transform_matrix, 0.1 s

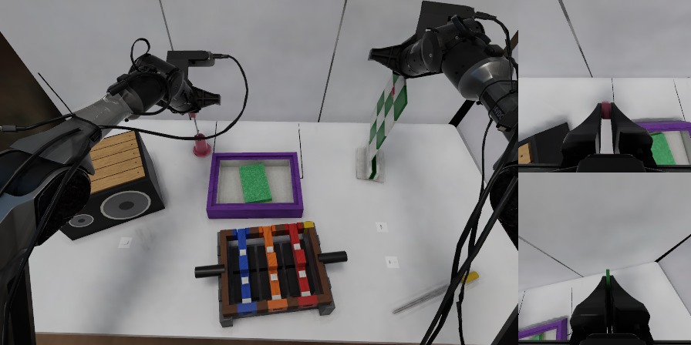R 577 -313 271, 76 -12 -64, -20 -98 -5, 5. L 568 159 164, 61 -1 -79, -2 -100 0, 13. Camera 3 -16 637, 61 1 -79, 1 -100 0
right matrix: 0.620 -0.199 0.759 0.577 -0.164 -0.979 -0.122 -0.313 0.767 -0.049 -0.640 0.271; gripper: 0.005
left matrix: 0.794 -0.021 0.607 0.568 -0.016 -1.000 -0.014 0.159 0.608 0.002 -0.794 0.164; gripper: 0.013

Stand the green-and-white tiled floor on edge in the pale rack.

right matrix: 0.667 -0.198 0.718 0.576 -0.148 -0.980 -0.133 -0.320 0.730 -0.017 -0.683 0.256; gripper: 0.000
left matrix: 0.793 -0.021 0.608 0.568 -0.015 -1.000 -0.014 0.159 0.608 0.002 -0.794 0.164; gripper: 0.000
